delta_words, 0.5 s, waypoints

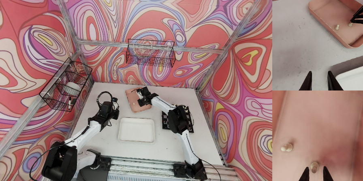R 65 839 580, -27 86 44, 86 1 51, 20. L -134 748 440, 24 66 71, 95 0 -32, 22. Camera 882, 2 76 65, 100 -3 0

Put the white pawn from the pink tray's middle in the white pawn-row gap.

R left 2 down 14 near 2 tipaway 0 close 1 L right 0 tipaway 0 open 1
